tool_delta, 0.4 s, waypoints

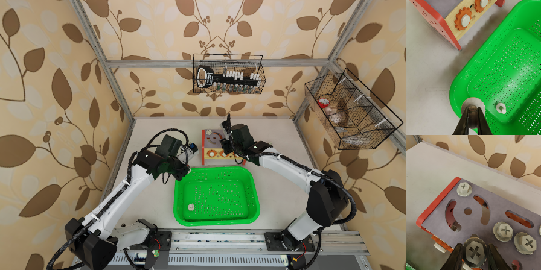R 97 676 514, -38 61 70, 87 -2 49, 30. L -80 666 356, 39 85 35, 66 1 -75, 11. Camera 875, -1 77 63, 100 1 0

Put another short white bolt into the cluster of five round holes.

R520499499501508502470 L500500500500500500489
